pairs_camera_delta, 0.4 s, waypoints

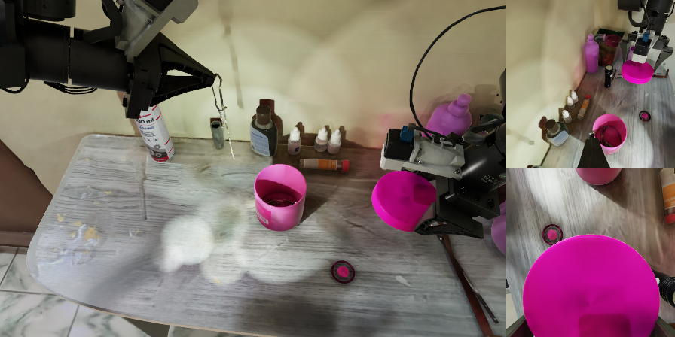R 242 47 507, -32 48 81, 27 -78 57, 88. L -59 -108 428, 89 4 46, 24 81 -54, 1. Camera 595, -4 -57 -82

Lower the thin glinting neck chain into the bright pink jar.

R: position x=+0 y=+0 z=+0 rotation rx=+0.0 ry=-0.1 rz=-0.1 grip=-40 | L: position x=+53 y=+12 z=-3 rotation rx=-1.4 ry=+0.6 rz=-6.7 grip=-1
